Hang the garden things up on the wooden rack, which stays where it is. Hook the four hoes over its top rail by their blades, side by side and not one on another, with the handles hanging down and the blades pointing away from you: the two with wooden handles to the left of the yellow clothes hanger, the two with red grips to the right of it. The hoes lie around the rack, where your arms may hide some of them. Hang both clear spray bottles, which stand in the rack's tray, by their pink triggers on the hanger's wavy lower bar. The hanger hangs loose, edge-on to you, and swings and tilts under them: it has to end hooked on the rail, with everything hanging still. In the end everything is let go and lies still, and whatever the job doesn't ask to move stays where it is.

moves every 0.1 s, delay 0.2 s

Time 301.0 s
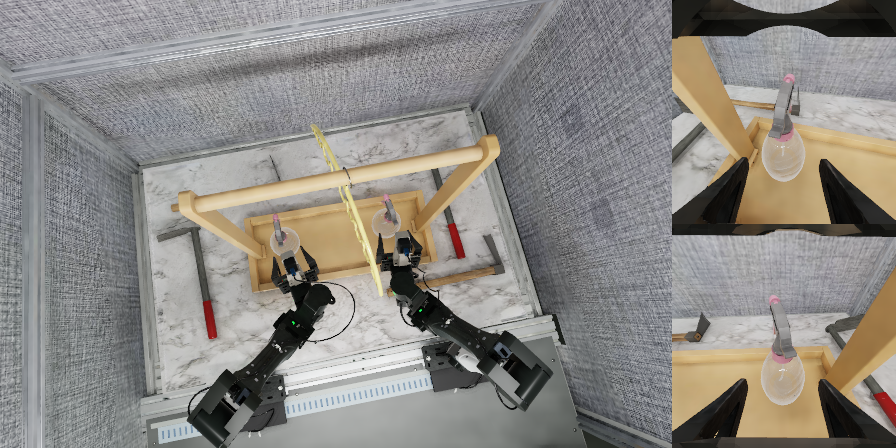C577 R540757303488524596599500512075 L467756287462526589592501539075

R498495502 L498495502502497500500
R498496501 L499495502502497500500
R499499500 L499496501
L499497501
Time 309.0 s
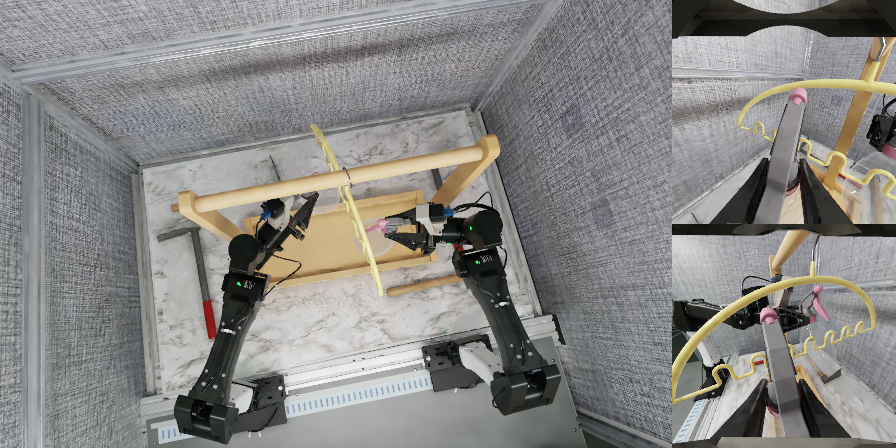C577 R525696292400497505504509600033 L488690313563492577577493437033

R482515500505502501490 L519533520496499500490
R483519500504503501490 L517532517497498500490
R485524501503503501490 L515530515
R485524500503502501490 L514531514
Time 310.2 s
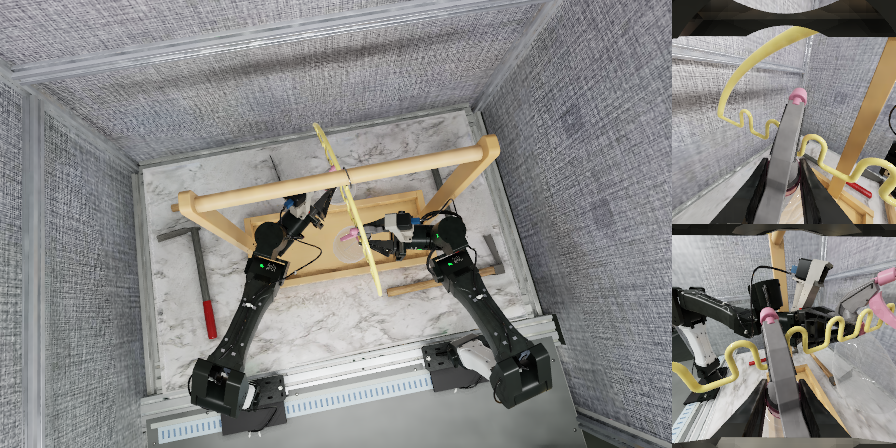C577 R513708290400498503503509600033 L497702321563491577577491436033

R499507498 L506526504494500501490
R499506498 L505524504495500501490
R499505499 L503516503496500501490
L500506502
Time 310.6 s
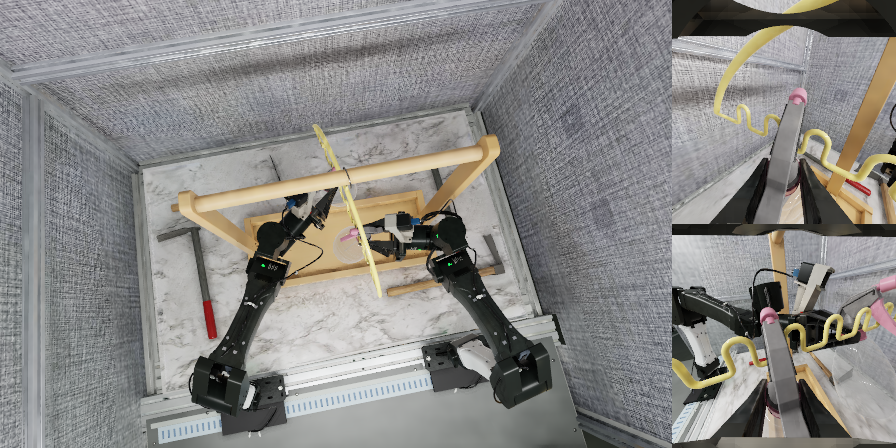C577 R513708290400498503503509600033 L497704321563492577576491436033

hold
L499497500
L500497500
L500497500
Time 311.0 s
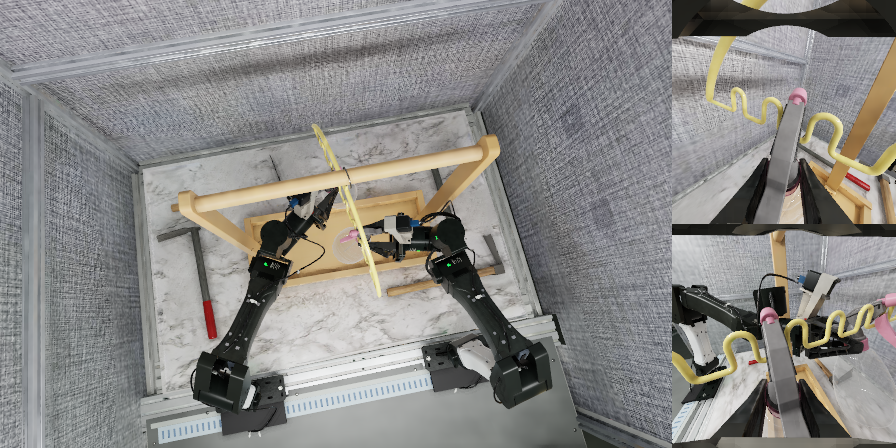C577 R513710289400497503503508600033 L498709322564496577576489436033

L500497500
L500498500
L500498500
L500497500
L500497500
L500497500
L500497500
L500497500
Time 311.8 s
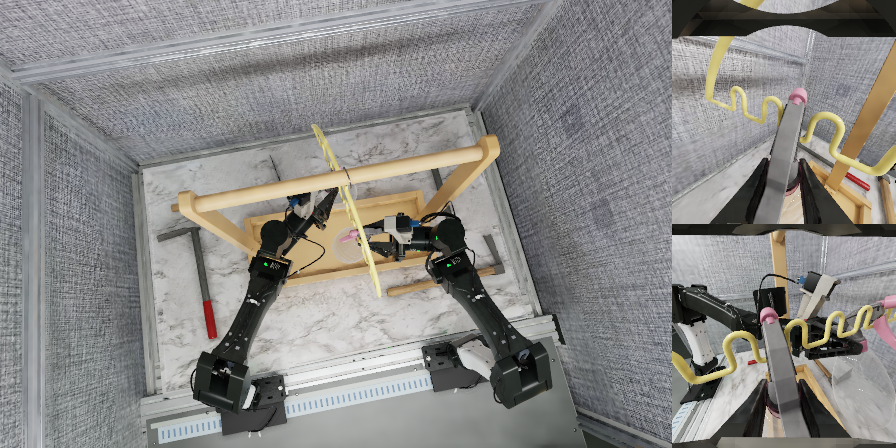C577 R513710289400497504503508600033 L498709322563496577576489437033

L500497500
L500497500
hold
hold
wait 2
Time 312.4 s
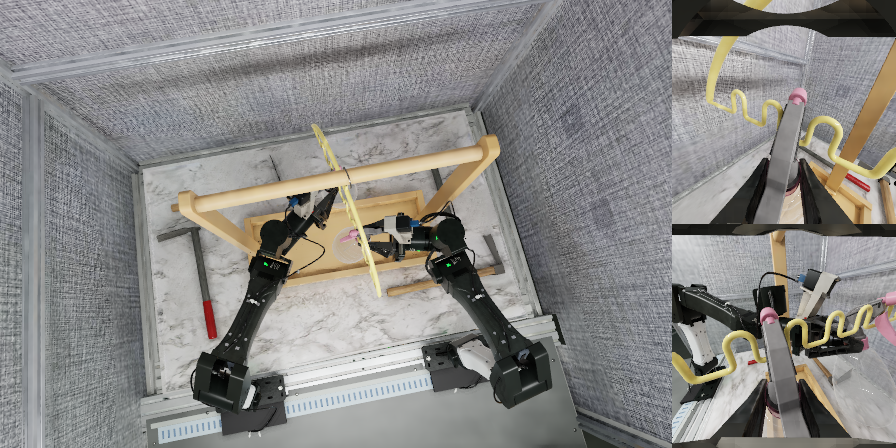C577 R513710289400497504503508600033 L498708322563496577576489437033

R500501500499500499528 L500502500499500500528
R500502500499500499528 L500505500499500501528
R500503500499500499524 L500506500498500501524
R500502500 L500507500
R503502497499499499500 L498505497499501500500
R507502495499498500500 L495502494500501500500
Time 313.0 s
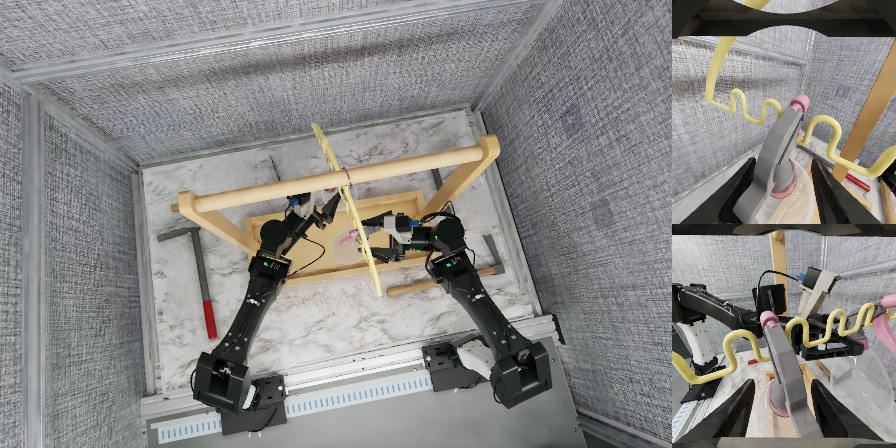C577 R513710290400498504503508600059 L498708322563496577576489437059

R512502494499497500500 L492502489
R517500493499497500500 L489502483501502500500
R524495492501497501500 L484508476498502502500
R530491490501497501500 L479513473497502503500
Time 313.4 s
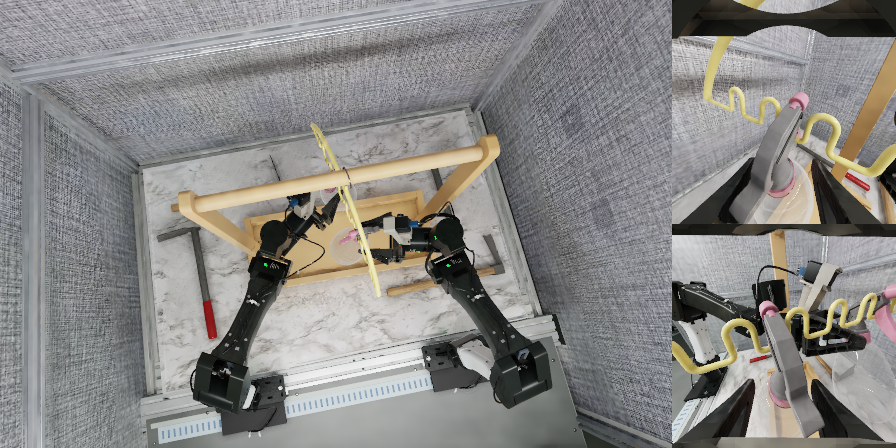C577 R514712289400499503503510599059 L498709321564496577576489436059

R535487492502499501500 L473526465492501507500
R538484496502502501500 L469540460488501511500
R533469500505510503500 L464563454480500519500
R527455502507516505500 L462580452474499525500
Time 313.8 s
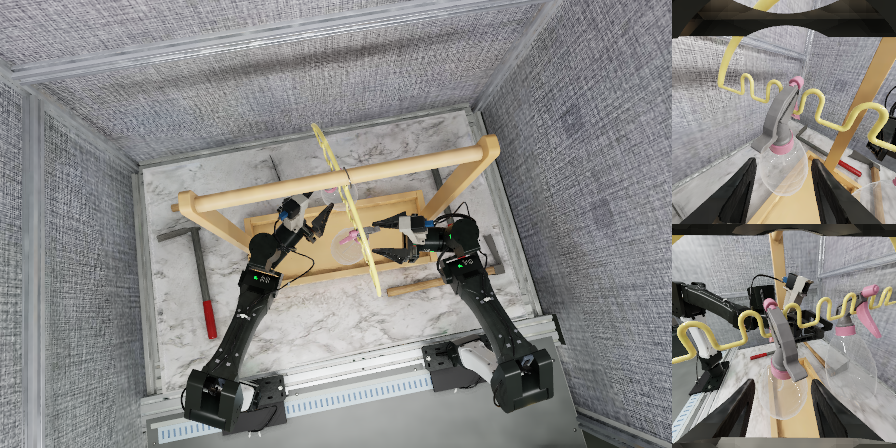C577 R522711290400498504504509600059 L491712313564501577577488437059

R515441497510518507500 L463590448470499528500
R509432495512519509500 L464594444468500529500
R506427494513520510500 L461592440467500529500
R505425491514520512500 L458587437467500528500
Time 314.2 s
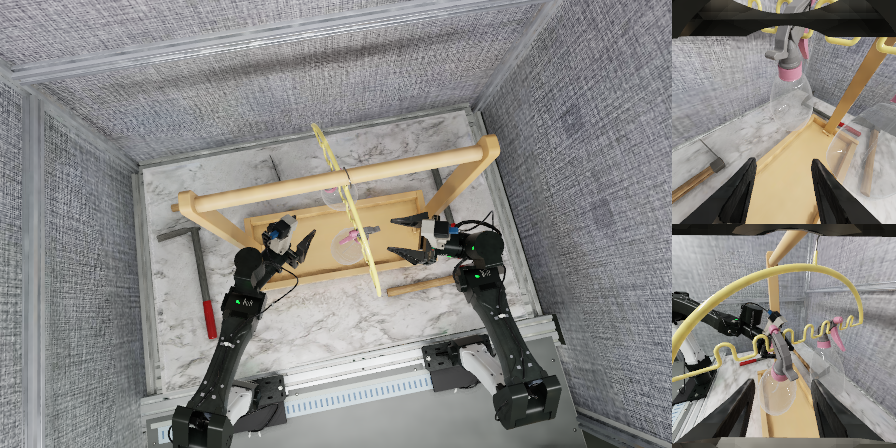C577 R529699289402493517517500599059 L480729299559529576580490441059

R501430485513518512500 L452580435468499527500
R500435481512516512500 L447576434468498526500
R490446475509513510500 L442570433468496525500
R483455471508511509500 L440566432467495524500
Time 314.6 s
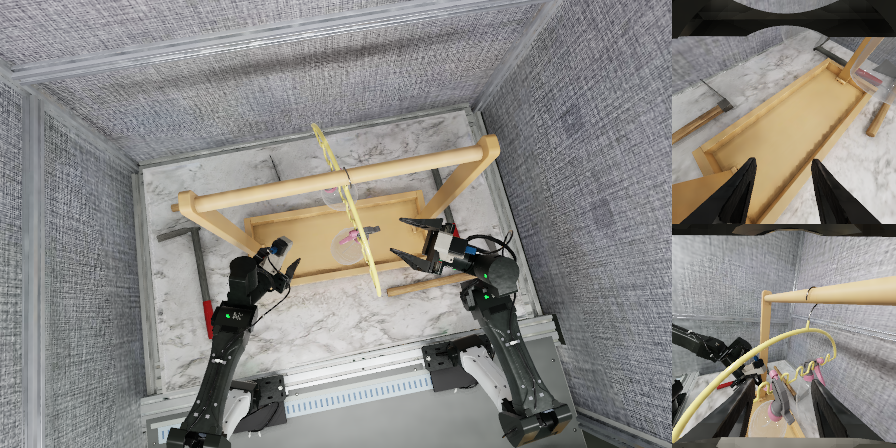C577 R529678284407479529532488594059 L468749284546562564584494445059

R478467469505509506500 L439561430465493523500
R478475471502509504500 L439558428464491522500
R479484473499509502500 L434547436466482519500
R479489472497508500500 L429538443468473518500
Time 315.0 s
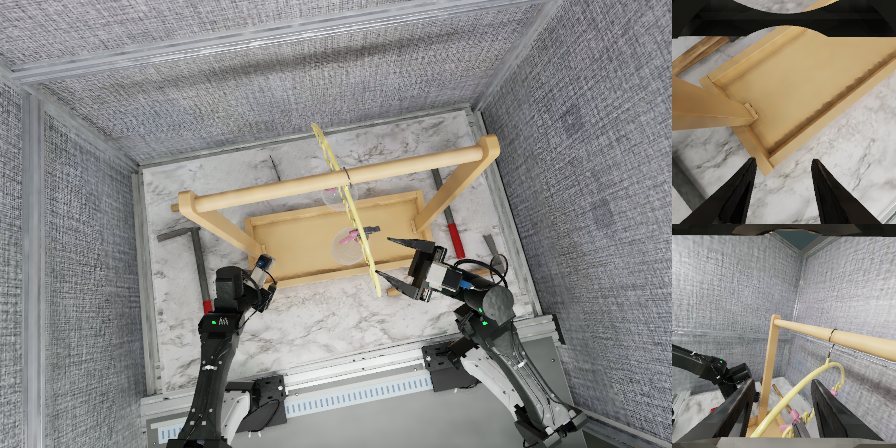C577 R520666272410469529535484592059 L450764268525585546589498455059

R481495471497508497500 L423527472478464516500
R482497470497507496500 L419520497487459516500
R486499469497506495500 L423512516494460514500
R489499470498506495500 L429507524499463513500
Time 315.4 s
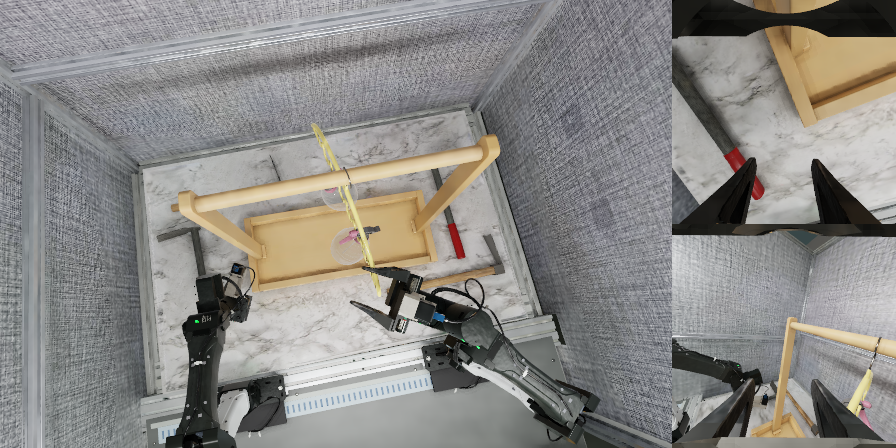C577 R508666258408471528533486593059 L428773257499596527598506482059

R494497474499505496500 L443509520500470509500
R497495478500504497500 L455513514499475506500
R501491486500502500500 L476516502496484501500
R503488490500500503500 L491518494494492498500
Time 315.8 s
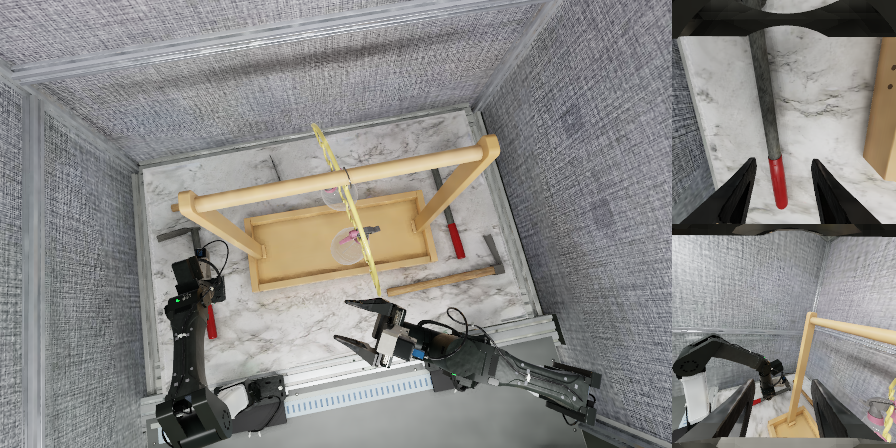C577 R502668245406477527530486594059 L408775265481595523598516513059

R505486497500500504500 L499514489494496497500
R506486498500500504500 L500511489494497498500
R506486499500501504500 L501509489495498498500
R506486499500500504500 L501509489495498498500
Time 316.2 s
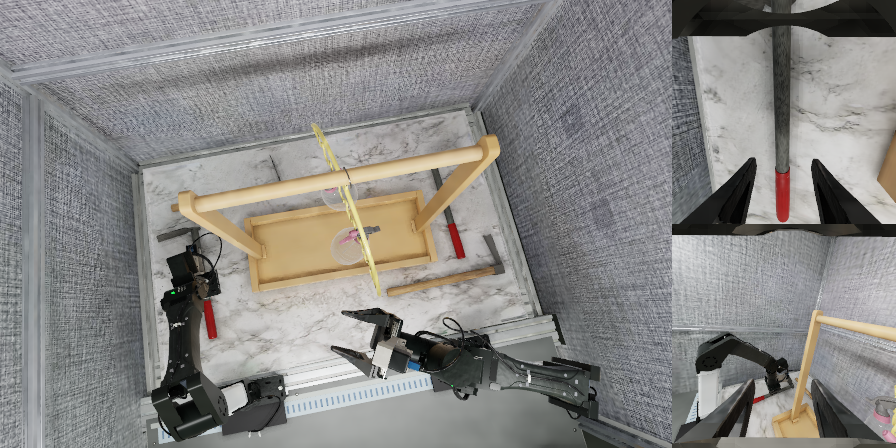C577 R501669241406480526529486595059 L403777267477595520595518524059

R506486500500500504500 L501508489495498498500
R506486500500500504500 L501509489495498498500
R506487500501500504500 L501508489495498498500
R505491500 L501507491496499498500
